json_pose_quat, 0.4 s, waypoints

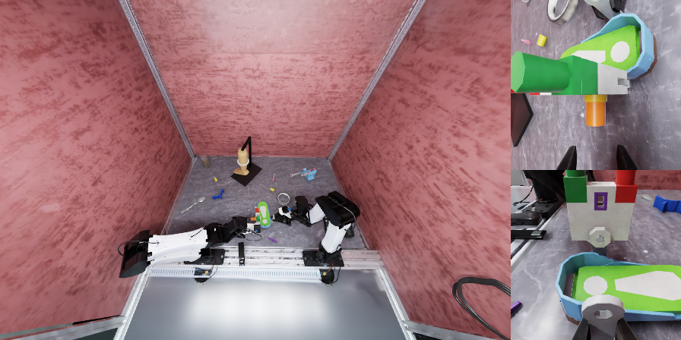R 195 -65 45, -9 96 -25, 99 10 1, 18. L 156 91 94, 59 -45 -67, -78 -9 -62, 31. Camera -130 52 873, 64 0 -77, 1 -100 1
{"right": {"position": [0.195, -0.065, 0.045], "rotation": [0.453, -0.527, -0.588, -0.415], "gripper": 0.018}, "left": {"position": [0.156, 0.091, 0.094], "rotation": [0.069, -0.620, 0.671, -0.401], "gripper": 0.031}}

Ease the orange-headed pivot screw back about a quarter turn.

{"right": {"gripper": 0.000}, "left": {"position": [0.170, 0.078, 0.081], "rotation": [0.045, -0.632, 0.669, -0.389], "gripper": 0.033}}
